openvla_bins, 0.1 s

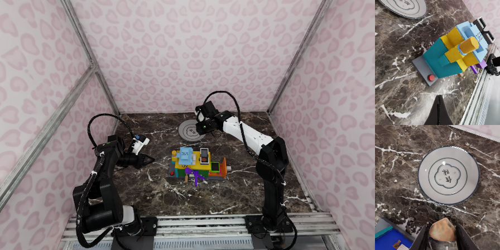R 74 24 912, -29 20 94, 89 -31 34, 32. L -172 172 789, 78 18 60, 60 6 -80, 0. Camera 874, 0 -66 -75

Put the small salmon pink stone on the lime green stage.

135 137 111 128 131 133 72 128 128 128 128 128 128 0
